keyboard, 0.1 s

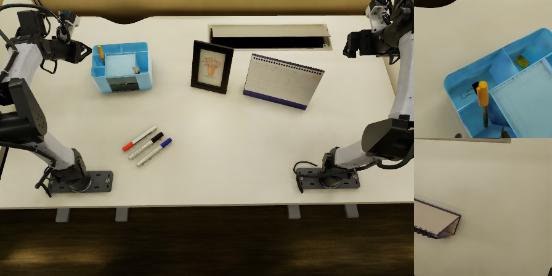R 445 674 588, 0 89 46, 100 -2 4, 92. L -391 804 695, 42 68 60, 89 -17 -42, 26. Camera 972, 1 91 42, 100 -1 0

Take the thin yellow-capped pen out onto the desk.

L> d2 f5 w10 i3 q1 l1
